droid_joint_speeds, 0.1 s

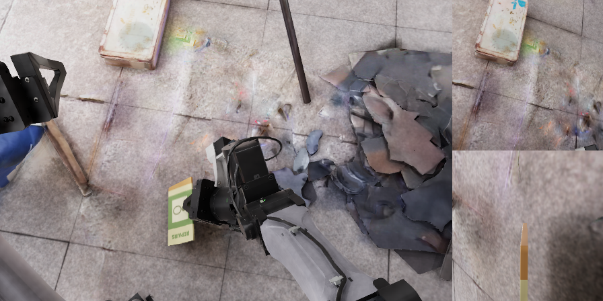R joints 30 85 37 -12 -34 35, 218 111 63, 6 70 -71, 10 -71 -70, 3. L joints 50 81 111 -86 40 20, 260 283 392, 76 -7 -64, 16 -94 30, 84. Camera 51 19 809, 35 5 -94, 15 -99 0

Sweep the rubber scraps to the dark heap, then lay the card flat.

[-0.13, 0.41, -0.38, 0.95, -0.24, 0.19, 1.00, 0.00, 0.00, 0.00, 0.00, 0.00, 0.00, 0.09]
